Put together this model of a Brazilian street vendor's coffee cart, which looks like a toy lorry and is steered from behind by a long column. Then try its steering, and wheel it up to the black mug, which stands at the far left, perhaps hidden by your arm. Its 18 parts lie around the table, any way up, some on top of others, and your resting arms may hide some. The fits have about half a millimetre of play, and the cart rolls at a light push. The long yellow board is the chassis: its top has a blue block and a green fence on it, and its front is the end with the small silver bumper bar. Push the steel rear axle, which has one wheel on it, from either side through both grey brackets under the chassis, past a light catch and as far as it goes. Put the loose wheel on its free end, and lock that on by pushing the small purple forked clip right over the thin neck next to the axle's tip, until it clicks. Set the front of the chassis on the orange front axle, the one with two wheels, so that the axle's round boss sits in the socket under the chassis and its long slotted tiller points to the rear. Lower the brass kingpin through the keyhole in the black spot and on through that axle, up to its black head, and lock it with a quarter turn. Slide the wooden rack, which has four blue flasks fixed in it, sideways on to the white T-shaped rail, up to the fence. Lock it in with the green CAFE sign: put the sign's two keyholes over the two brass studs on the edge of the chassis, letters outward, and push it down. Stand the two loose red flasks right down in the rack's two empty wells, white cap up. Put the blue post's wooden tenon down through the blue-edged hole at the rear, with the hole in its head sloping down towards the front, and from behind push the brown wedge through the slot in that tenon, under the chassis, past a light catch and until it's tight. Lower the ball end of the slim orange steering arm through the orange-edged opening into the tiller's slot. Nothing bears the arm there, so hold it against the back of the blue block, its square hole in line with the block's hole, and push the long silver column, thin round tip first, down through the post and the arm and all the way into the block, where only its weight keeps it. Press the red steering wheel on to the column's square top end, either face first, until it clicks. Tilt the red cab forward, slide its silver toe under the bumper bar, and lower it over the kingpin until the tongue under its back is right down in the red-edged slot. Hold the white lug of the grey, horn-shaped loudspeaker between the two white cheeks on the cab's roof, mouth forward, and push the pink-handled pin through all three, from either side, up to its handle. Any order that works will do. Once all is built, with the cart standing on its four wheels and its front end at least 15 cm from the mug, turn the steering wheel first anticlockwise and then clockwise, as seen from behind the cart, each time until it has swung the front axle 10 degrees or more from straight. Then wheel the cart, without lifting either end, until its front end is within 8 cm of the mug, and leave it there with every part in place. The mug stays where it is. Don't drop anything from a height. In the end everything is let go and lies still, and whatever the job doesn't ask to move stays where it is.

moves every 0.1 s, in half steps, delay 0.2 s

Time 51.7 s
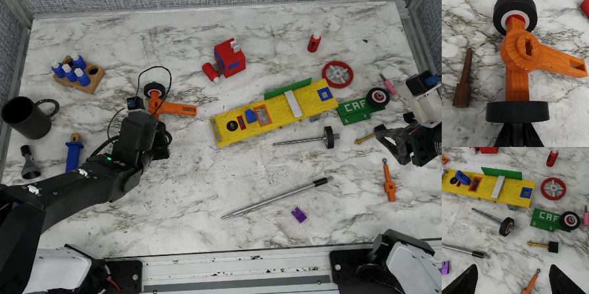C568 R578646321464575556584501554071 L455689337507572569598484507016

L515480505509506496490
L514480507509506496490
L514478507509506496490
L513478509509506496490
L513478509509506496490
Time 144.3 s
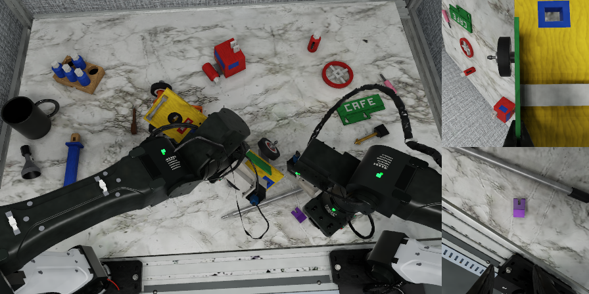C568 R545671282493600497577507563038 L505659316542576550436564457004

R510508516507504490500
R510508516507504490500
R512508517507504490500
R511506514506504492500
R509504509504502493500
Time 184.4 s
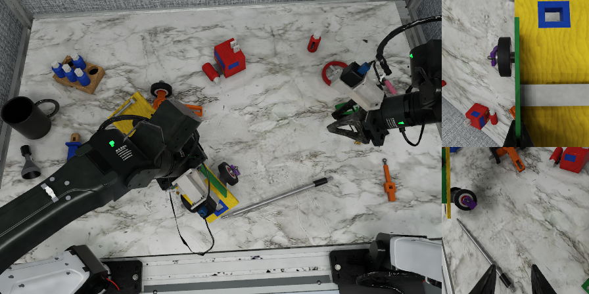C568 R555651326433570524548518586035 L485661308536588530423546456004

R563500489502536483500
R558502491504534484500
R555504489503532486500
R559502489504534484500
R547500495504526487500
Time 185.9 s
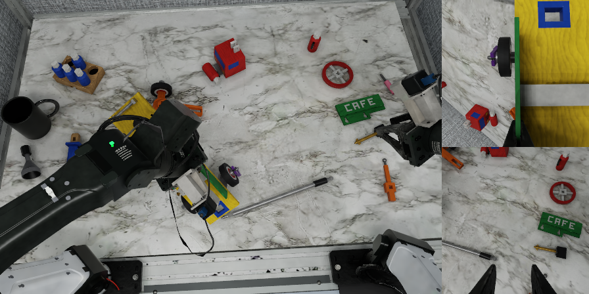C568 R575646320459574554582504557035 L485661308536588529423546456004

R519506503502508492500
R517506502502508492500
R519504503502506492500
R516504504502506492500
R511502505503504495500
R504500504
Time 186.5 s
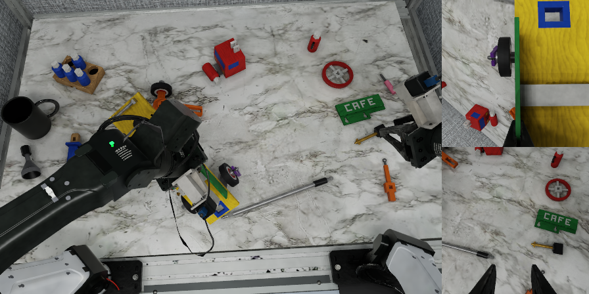C568 R577646320462574555584502554035 L485661308536588529423546456004

R501500503
hold
hold
hold
hold
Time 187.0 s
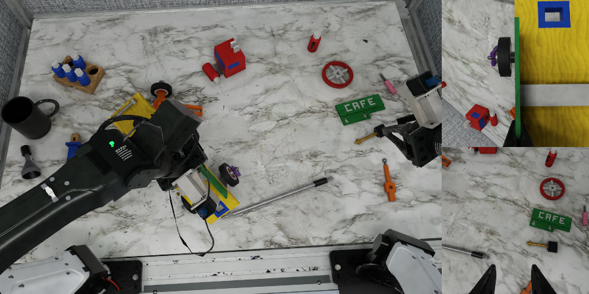C568 R578646320465575556585500553035 L485661308536588530423546456004

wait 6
L500476500
L501454498
L508430511496494496497
L522406529495488488497
L540406558489476477497
L548418575482466473497
L538446554483474476497
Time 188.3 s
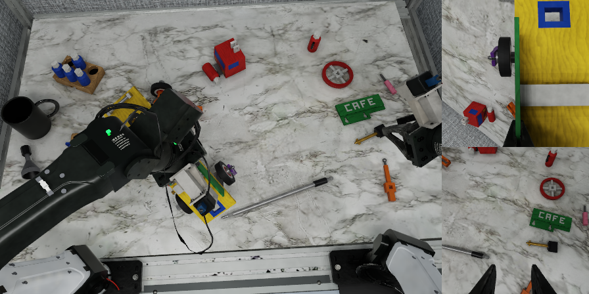C568 R578647320465575556585500553035 L485653310532590528424542451004

L540460554479472474497
L541462556474470471497
L548462580471464468497
L549464594472460466497
L543476588470460465497
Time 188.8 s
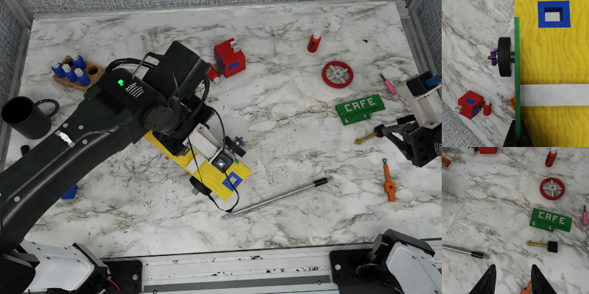C568 R578647320465575556585500553035 L489650324533592521439538430004

L539484584470460467497
L535480555477472471497
L532486556477472471497
L531488560475472470497
L530484553481476471497
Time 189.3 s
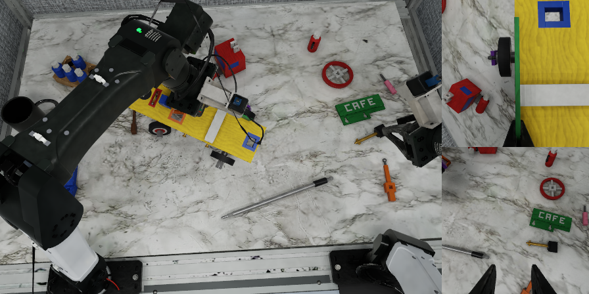C568 R578647320465575556585500553035 L491653339536592516460530414004

L525496562478472471497
L522504560477472471497
L527496558481476471497
L521506562478474471497
L518510558478474471497
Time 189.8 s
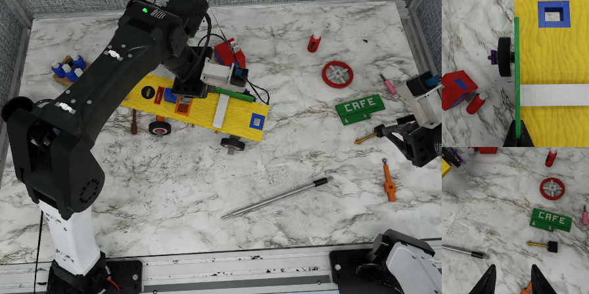C568 R578647320465575556585500553035 L491660351540591509480519404004

L521508557479474470497
L518510545482478473497
L521506535486484475497
L524498528490488475497
L528490525492492476497
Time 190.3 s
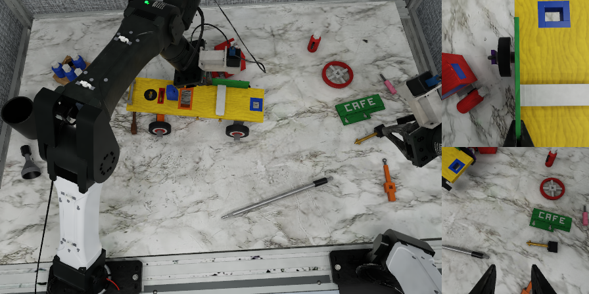C568 R578647320464574556585500553035 L489669360542591504496507400004

L528486525495492475497
L526482524496494476497
L523482521495494478497
L523484521497494479497
L523484521497494479497
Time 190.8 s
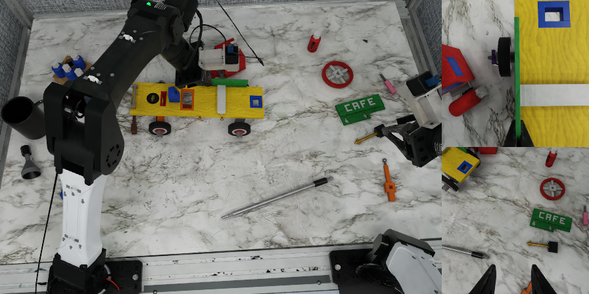C568 R578646320464574556585500553035 L489673362544590502500502400004

L524484519497496479497
L525480517497496479497
L526476515499498479497
L525470512499498479497
L525466512502498479497
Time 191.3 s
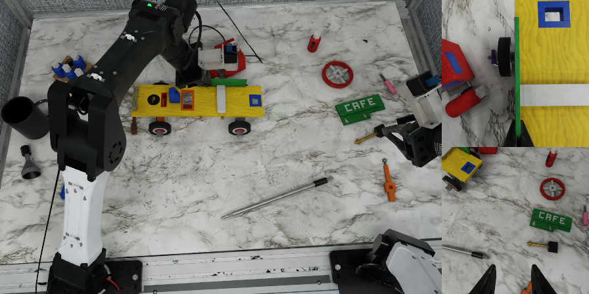C568 R578646320464574556585500553035 L489676364544590501503500400004

L525468512502498479497
L526470511499500479497
L522470509500500482497
L520476505501500485497
L512490495496500489497
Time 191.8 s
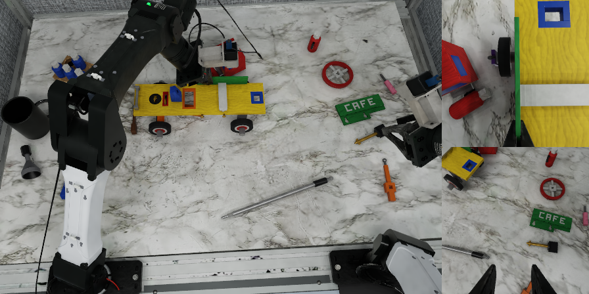C568 R578646320464574556585500553035 L491673366548588503504502400004

L507498495496502494497
L503500495
hold
hold
L498504499
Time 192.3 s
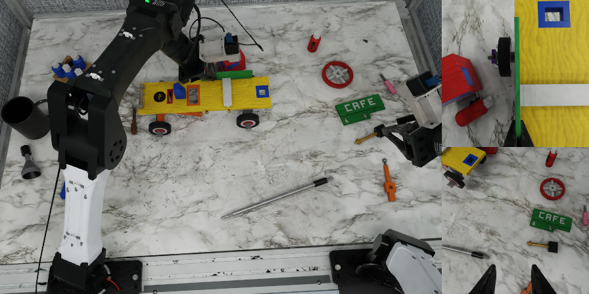C568 R578646320464574556585500553035 L492671366553585502504500400004

L498504499
L498504499
L498504499
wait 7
L499506502
L496512503
L496516504
L496520507
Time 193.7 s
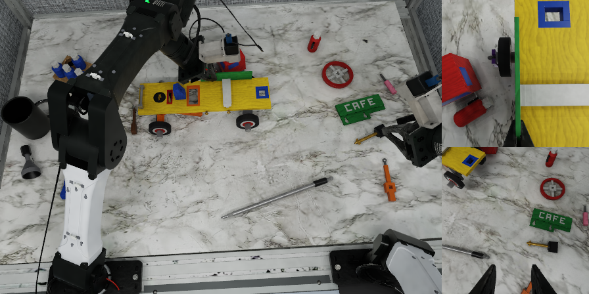C568 R578647320464574556585500553035 L492672365552585501503500400004

L498520508
L499520506
L500520504
L500520504
L502518505
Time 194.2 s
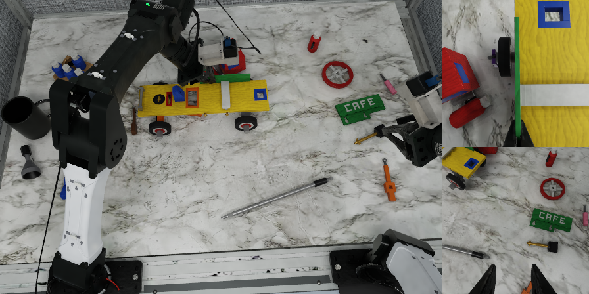C568 R578647320464574556585500553035 L491676365552586500503498400004

L503518508
L502516505
L500500500500500500497
L500500500
hold
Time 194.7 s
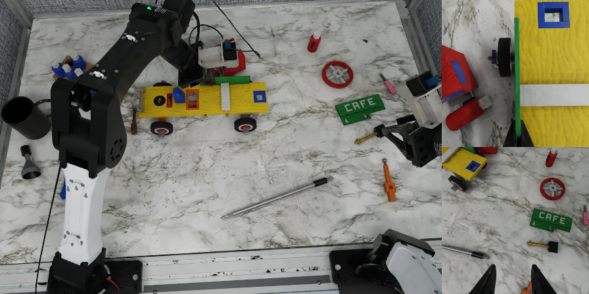C568 R578647320464574556585500553035 L491677366552585501503499400004

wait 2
L500492500
L500486500
L502478501
L501472503
L501468503
L502468501
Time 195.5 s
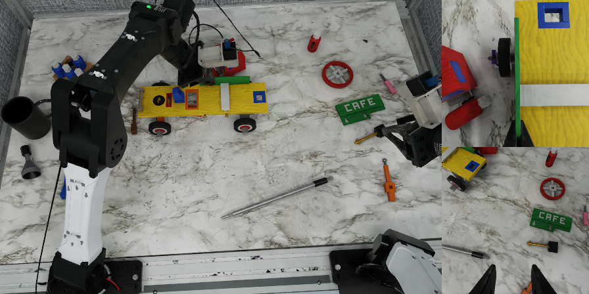C568 R578647320464574556585500553035 L491676366552586500503499400004

L500476500
L500484500
L500492500
L502492501
L503492504
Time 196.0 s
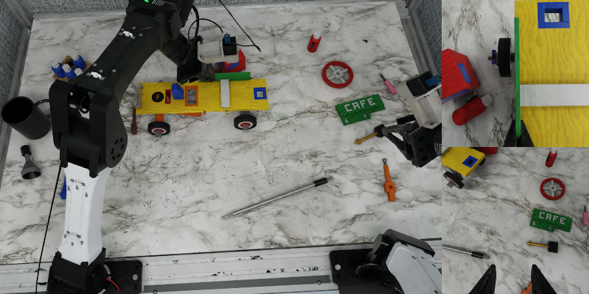C568 R578647320464574556585500553035 L491673365552586500503498400004

L503490504
L503490504
L503492504
L502496501
hold
hold
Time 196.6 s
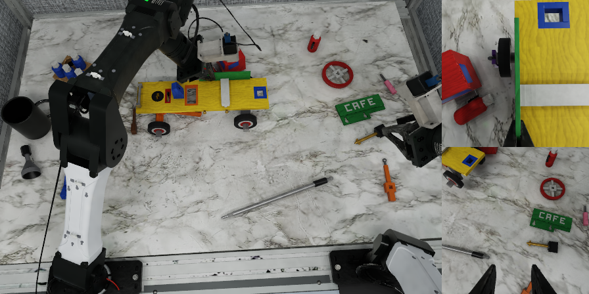C568 R578647320464574556585500553035 L491672366552586501503499400004

L500504500
L499510502
L499510502
L499516502501498498497
L497522501
L498524499
L499516502
L500512504
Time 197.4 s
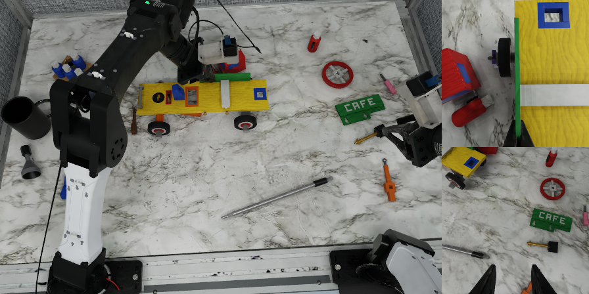C568 R578647320464574556585500553035 L491675366552586500503499400004

L499514502
L498516499
L498516499
L498510499
L498504499
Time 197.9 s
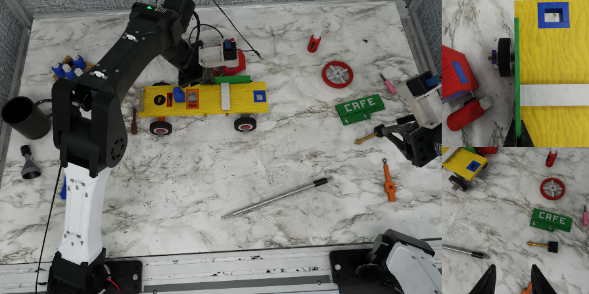C568 R578647320464574556585500553035 L491678366552586501503499400004

L498504499
L498504499
L498504499
L498504499
L498504499
L500500500
hold
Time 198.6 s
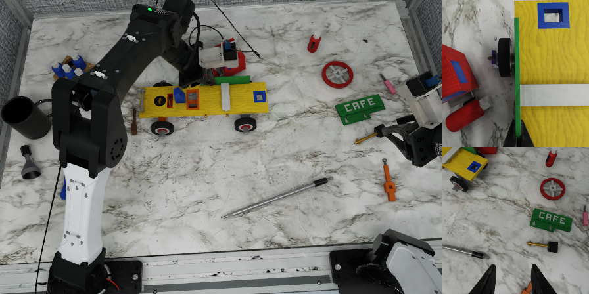C568 R578647320464574556585500553035 L491678366552585502504500400004

hold
hold
R502508501492508503500 L500500500500500500517
R504514504484516505500 L500500500500500500517
R507526508474528507500 L485480499499500502514
R513534511467536508500 L468460497
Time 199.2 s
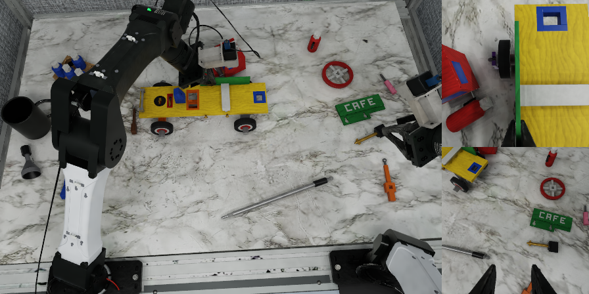C568 R577647320464575556586503552035 L492678366554584502503500400019

R518538513465544507500 L453440497499498506500
R521536515466550505500 L446424496502500505500
R523534516468552502500 L438418489502498505500
R526532520470554498500 L435412483504496506500
R525522517479544496500 L449428481504496506500
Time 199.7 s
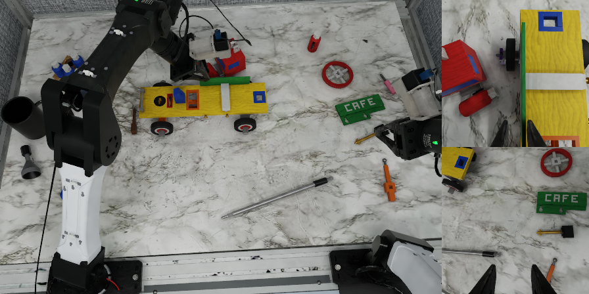C568 R577654321468583545593519530035 L486670368555584502506499400019

R525518517482540496490 L446434478504492504500
R524514519486538493490 L440438477503488504500
R522518520485538495495 L427440472503484504500
R522510520490530493500 L441456480500486504500
R523508521493532492500 L442462473500484504500
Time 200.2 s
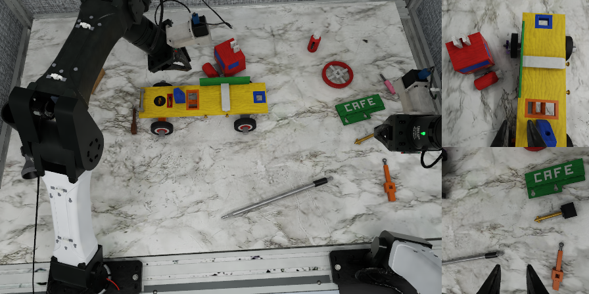C568 R578659322475589538597523508026 L476658366555583508512501401019

R521510521491532491500 L442464469498482504500
R520514523489536490500 L430460461496478503500
R519508521494528490500 L443462476501480503500
R522506522496532489500 L441462471501478503500
R522506522496534489500 L443470463501478503500
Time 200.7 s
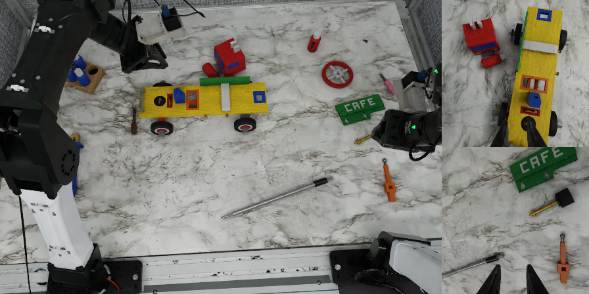C568 R579664323482593532597523488026 L462649362555582516526502403019

R522512524493538487500 L433468455499474502500
R521510521495530488500 L444470470501480503500
R521508521497532487500 L444470468504478502500
R522506524497534487500 L445478457501476503500
R521512526496538487500 L435482443499472502500
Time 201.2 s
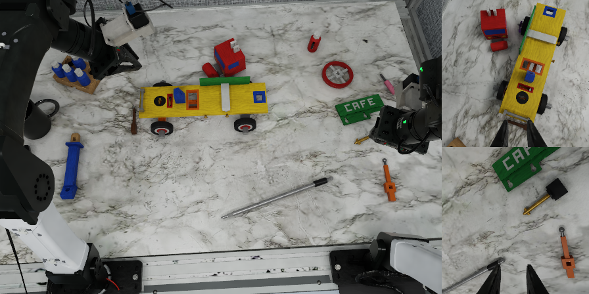C568 R580666324489595528593520470026 L452642356554580525539503408019

R520508523497530487500 L448480461501478503500
R522506524501532485500 L451482460504476502500
R523504525502534483500 L453492452502474501500
R522510527500538482500 L443496436498468499500
R522508524501532485500 L453490456501474503500
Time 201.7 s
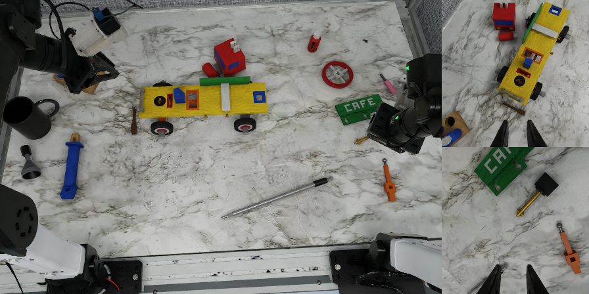C568 R580670325496597524588515454026 L442639345552579533553501415019

R523506525502534483500 L460492455504474502500
R523506525503536481500 L459506448502472501500
R522510527503538481500 L452514434498468499500
R522512529504542479500 L450512430502464501500
R525512530507546477500 L456516431503464499500
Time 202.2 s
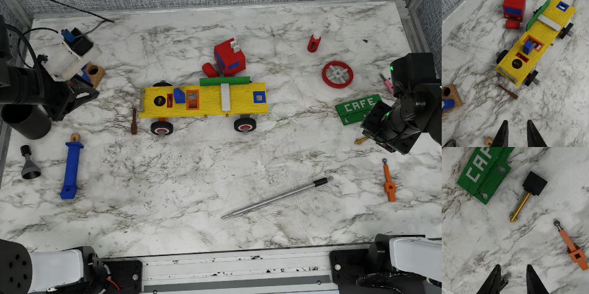C568 R581674326505598520578509438026 L433639333546577543568500427019

R525510530507544477500 L463522435503466499500
R525512530510544476500 L467528441501466498500
R525510530512540477500 L471532450503468499500
R523508529512536477500 L475534456500470500500
R525506526511532479500 L478528464500474500500
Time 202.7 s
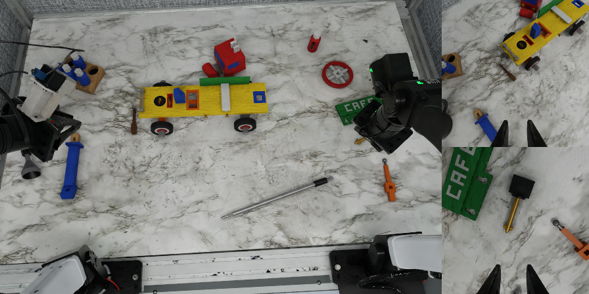C568 R581678328515597517564503424026 L427641320539575554581500442019

R523502521510524480500 L482518482499484502500
R526506520510522480500 L486512493498490504500
R526510520508520479500 L488508501497496505500
R525516517505520480500 L488508501497496505500
R524518514505518480500 L489508499497496505500
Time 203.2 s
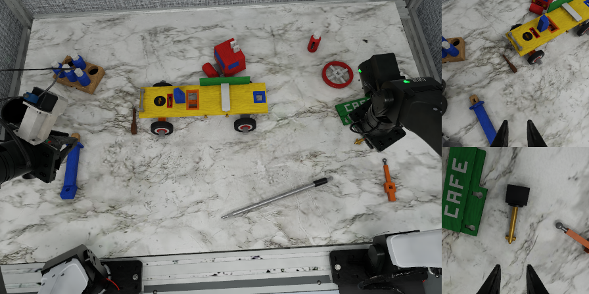C568 R582681331523596518551504414026 L425645314534573560588499452019

R525516512505516480500 L491508500497496505500
R524516510505516480500 L491508500496496504500
R524518510503514481500 L491506500497496505500
R523514507503512481500 L492506498
R521508506502510483500 L496504500
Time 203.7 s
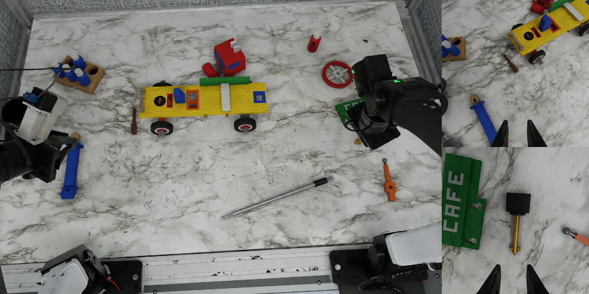C568 R583684333527595518544504411026 L425645315533573560588499452019

R521504504504506484500
R521502504501504485500
R520502501501504485500
R520500501501502485500
R517500502500502487500
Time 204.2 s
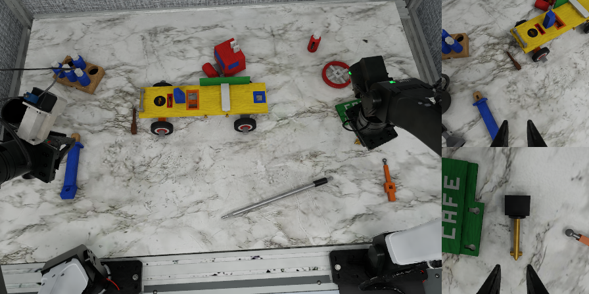C568 R584686334529594518541504409026 L423646314530574559589500454019

R513500500500502491500
R509500500499502493500
R504498500
hold
hold
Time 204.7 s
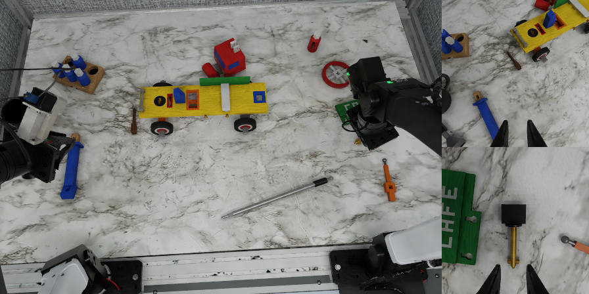C568 R586686334535592517540502408026 L423646314530574560589501454019

hold
hold
R505514503495500502500
R510528507488500501500
R510528507490500502500
R509522513495500502500
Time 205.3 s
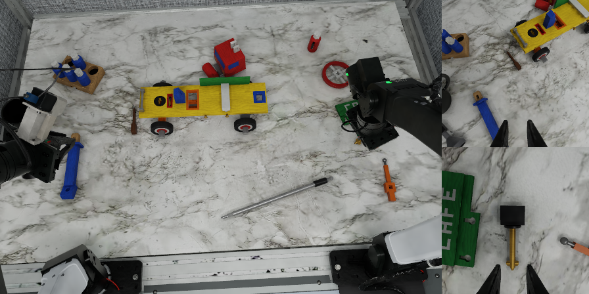C568 R586688333536592514540499408026 L423646314530574560589501454019

R508514520
R507514521502500505500
R506516519
R504508515
R501508516502498505500
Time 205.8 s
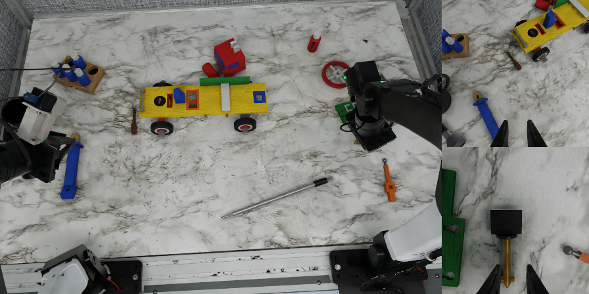C568 R589693334537592510538494408026 L423646314530574560589501454019

R502510514
R503516513
R503514513502498505500
R501510512502498505500
R499506506
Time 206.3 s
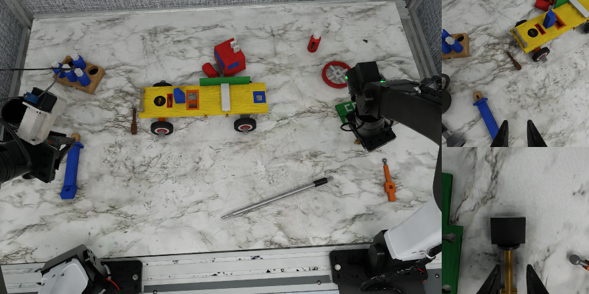C568 R589695335537592510539494408026 L424646314530574560589501454019

R498504504
R498504504
R499504502
R499504502
R497504501
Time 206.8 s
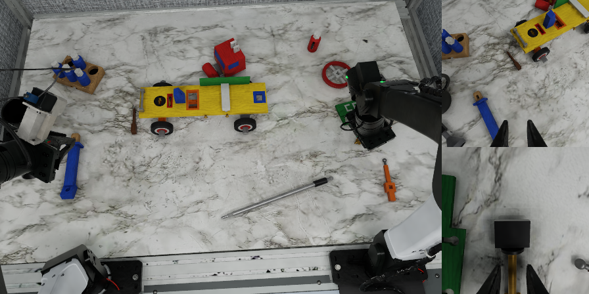C568 R590695336537592511539495408026 L424646314530574560589501454019

R496504500
R496502500
hold
hold
hold
